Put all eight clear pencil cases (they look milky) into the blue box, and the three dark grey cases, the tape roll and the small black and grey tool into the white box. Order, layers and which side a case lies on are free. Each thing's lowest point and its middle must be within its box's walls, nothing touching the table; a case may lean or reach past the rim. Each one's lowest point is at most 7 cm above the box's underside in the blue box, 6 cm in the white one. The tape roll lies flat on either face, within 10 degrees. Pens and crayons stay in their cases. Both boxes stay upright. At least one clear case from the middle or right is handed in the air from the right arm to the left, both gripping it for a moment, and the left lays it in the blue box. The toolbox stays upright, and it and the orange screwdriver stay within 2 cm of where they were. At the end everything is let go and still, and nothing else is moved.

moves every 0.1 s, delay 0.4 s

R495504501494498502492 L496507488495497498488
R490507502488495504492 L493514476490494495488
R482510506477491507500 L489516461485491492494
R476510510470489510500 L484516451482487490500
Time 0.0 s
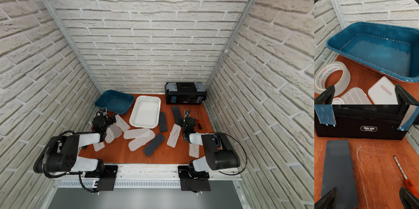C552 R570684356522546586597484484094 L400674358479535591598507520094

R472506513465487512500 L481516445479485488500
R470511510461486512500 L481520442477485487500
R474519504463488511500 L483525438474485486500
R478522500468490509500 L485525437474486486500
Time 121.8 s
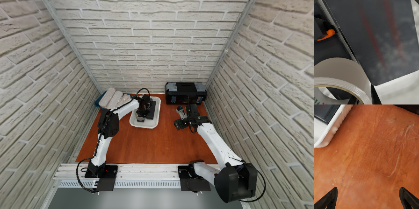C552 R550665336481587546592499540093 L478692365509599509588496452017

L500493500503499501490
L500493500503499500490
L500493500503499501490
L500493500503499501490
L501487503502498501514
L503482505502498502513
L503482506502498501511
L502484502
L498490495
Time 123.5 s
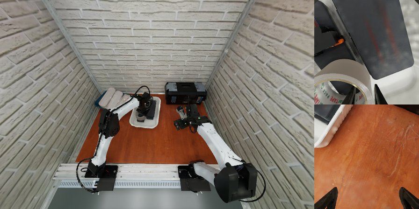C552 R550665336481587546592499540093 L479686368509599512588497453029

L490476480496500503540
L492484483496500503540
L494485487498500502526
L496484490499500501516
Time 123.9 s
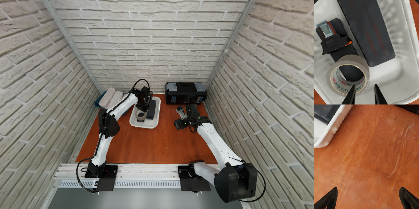C552 R550665336481587546592499540093 L479672369511598515588497453048

L497485492
L497484492
L498485492
L498486494
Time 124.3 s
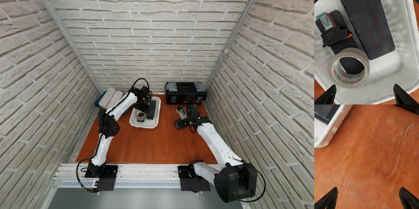C552 R550665336481587546592499540093 L478672366509599512588497453092

L498487496
L499488497
L499491498
L500493499
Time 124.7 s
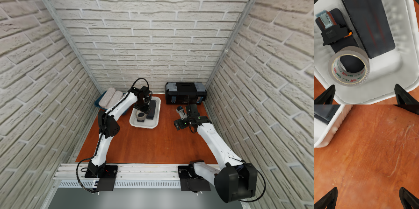C552 R550665336481587546592499540093 L477671366508599511588498453093

hold
L500502500
L501503500
L501503501
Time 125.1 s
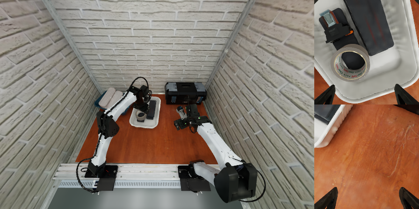C552 R550665336481587546592499540093 L477668365509599512588498453093

L501503500
L501503500
L501503500
L500503500
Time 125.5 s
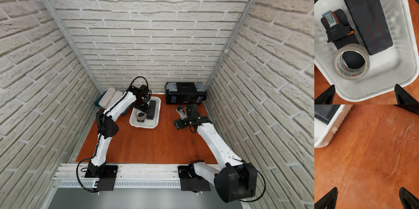C552 R550665336481587546592499540093 L477667365509599512588498453093

L500503500
L500503500
L500503499
L500503500
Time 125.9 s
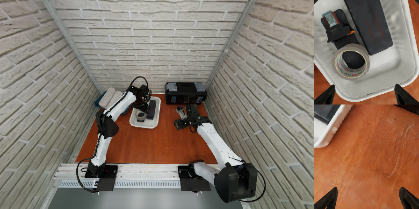C552 R550665336481587546592499540093 L477667365509599512589498454093

L500503500
L500503500
L500503500
L500503500
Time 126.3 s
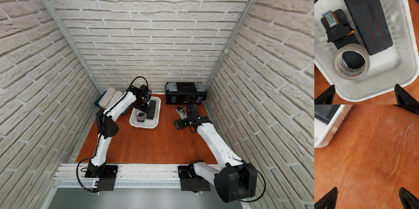C552 R550665336481587546592499540093 L477667365509599512589498454093

L500503500
L500503500
L500502500
L500503500
L500502500
L500502500
L500502500
L500502500
done
